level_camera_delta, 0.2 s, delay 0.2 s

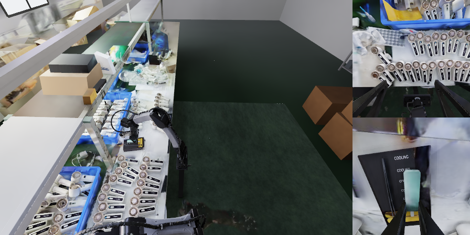R -342 1087 883, -13 99 1, -4 -2 100, 24. L -250 825 132, -45 89 3, 4 -1 100, 93. Camera 1137, 0 68 73, 100 0 0

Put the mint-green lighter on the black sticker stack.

R497501500498498502512
